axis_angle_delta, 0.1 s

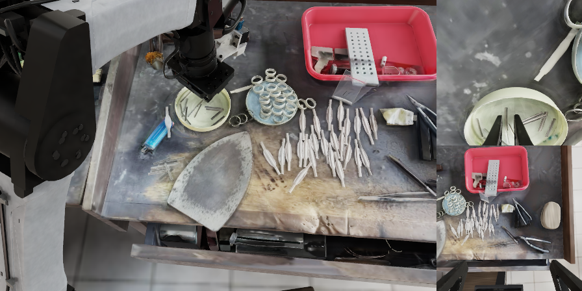R 271 -296 298, 46 0 -89, -1 -100 0, 95. L 401 70 20, 3 -2 -100, -60 -80 0, 15. Camera 54 0 551, 41 6 -91, 8 -100 -4

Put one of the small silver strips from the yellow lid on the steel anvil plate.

left position: 0.0 -0.2 -0.7; rotation: 0.46 0.88 -0.15 1.0; gripper: 1.3
